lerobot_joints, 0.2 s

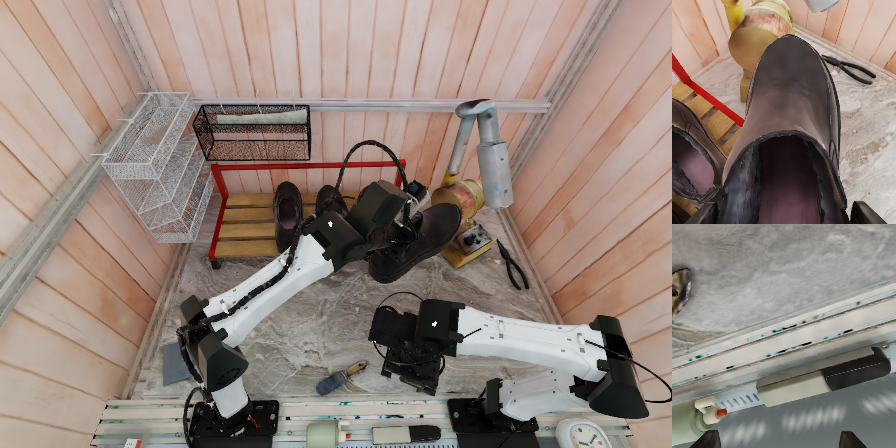R joints 71 80 64 -74 -9 93, 48 -79 132, -16 7 -98, -37 -93 0, 61. L joints -53 99 107 -43 -2 -2, 304 -86 336, 53 -63 -57, -77 -64 0, 68. Camera -120 78 871, 64 -2 -77, -1 -100 1
{"right_j1.pos": 70.9, "right_j2.pos": 79.7, "right_j3.pos": 64.1, "right_j4.pos": -73.8, "right_j5.pos": -9.4, "right_j6.pos": 93.3, "right_grip.pos": 66, "left_j1.pos": -52.9, "left_j2.pos": 99.4, "left_j3.pos": 107.3, "left_j4.pos": -43.2, "left_j5.pos": -1.9, "left_j6.pos": -1.7, "left_grip.pos": 74}

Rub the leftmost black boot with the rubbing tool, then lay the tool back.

{"right_j1.pos": 70.9, "right_j2.pos": 79.7, "right_j3.pos": 64.1, "right_j4.pos": -73.8, "right_j5.pos": -9.4, "right_j6.pos": 93.3, "right_grip.pos": 65, "left_j1.pos": -55.4, "left_j2.pos": 105.8, "left_j3.pos": 109.3, "left_j4.pos": -37.8, "left_j5.pos": -2.5, "left_j6.pos": -2.5, "left_grip.pos": 29}
